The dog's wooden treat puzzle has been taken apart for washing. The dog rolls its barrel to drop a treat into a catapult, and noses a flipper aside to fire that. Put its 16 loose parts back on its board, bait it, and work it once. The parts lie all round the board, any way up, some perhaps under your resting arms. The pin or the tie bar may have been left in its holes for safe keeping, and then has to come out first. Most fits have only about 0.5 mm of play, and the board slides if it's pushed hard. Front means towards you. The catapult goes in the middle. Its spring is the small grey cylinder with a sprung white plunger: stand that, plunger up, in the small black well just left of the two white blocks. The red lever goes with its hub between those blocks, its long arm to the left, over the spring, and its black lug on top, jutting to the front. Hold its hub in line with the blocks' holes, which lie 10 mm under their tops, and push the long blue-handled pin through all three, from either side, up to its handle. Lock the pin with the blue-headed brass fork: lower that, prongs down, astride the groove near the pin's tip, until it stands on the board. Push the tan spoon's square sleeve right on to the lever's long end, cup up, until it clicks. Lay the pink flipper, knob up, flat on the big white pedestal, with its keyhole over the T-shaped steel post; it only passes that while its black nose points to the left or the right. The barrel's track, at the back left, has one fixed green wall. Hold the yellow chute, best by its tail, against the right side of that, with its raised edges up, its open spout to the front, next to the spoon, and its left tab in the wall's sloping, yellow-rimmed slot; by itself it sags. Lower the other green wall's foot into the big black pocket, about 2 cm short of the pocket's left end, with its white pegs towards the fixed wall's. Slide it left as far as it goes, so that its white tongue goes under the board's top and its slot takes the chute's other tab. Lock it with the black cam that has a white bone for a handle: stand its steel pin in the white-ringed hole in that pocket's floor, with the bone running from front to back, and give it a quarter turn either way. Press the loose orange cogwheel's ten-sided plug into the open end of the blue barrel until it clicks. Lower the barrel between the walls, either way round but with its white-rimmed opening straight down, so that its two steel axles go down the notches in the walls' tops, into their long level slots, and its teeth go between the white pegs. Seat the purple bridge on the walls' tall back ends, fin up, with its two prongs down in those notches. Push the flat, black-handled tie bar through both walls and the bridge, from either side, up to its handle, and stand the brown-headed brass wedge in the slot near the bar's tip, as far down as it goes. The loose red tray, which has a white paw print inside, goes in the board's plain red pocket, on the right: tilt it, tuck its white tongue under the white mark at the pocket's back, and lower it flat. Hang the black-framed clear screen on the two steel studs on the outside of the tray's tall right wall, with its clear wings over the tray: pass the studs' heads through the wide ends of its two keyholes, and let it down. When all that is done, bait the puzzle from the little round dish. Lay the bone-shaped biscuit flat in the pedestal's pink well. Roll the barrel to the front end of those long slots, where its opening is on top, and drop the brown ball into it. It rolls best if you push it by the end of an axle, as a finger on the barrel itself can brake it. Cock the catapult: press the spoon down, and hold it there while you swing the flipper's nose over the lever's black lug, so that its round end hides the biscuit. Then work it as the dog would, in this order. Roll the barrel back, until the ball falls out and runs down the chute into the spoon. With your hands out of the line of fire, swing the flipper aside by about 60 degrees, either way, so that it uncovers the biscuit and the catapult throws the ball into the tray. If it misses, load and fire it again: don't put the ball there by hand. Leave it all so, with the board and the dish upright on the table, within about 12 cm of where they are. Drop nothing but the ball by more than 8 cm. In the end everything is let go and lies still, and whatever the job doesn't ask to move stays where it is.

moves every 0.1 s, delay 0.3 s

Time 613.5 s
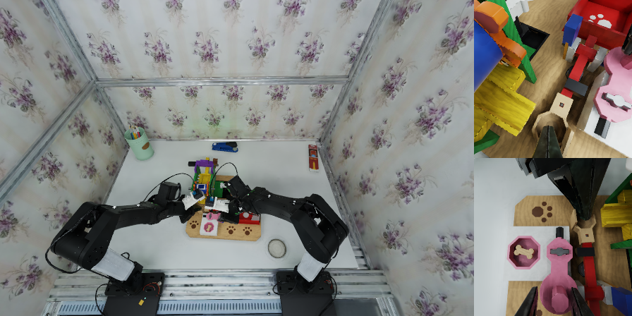C550 R478704340440580504508501600031 L457713353566568532544499410000

R500506503 L490516489493499505500
R500506503 L490516489493499505500
R500505502 L490516489493499505500
R500505502 L490516489493498505500
